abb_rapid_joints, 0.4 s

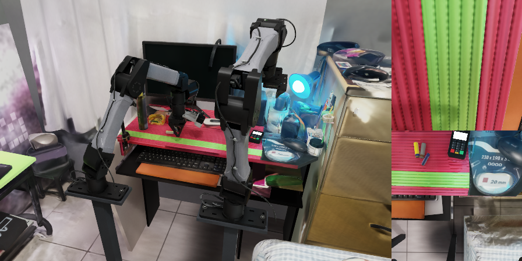R joints -13 77 98 -84 -6 -12, 275 -271 316, 46 1 -89, 1 -100 -1, 92. L joints -24 126 102 -64 0 65, 393 61 52, 2 0 -100, -100 -2 -2, 41. Camera -626 -267 669, 84 21 -50, 24 -97 0
T_ROB_R: MoveAbsJ [-13.2,76.7,97.8,-84.2,-5.9,-11.7], vmax, fine, tool0;
T_ROB_R: g_MoveTo 92.0;
T_ROB_L: MoveAbsJ [-23.7,126.1,101.5,-63.8,0.4,64.8], vmax, fine, tool0;
T_ROB_L: g_MoveTo 41.2;

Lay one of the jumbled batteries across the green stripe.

T_ROB_L: MoveAbsJ [-24.1,126.1,100.6,-61.5,0.3,65.4], vmax, fine, tool0;
T_ROB_L: g_MoveTo 30.6;
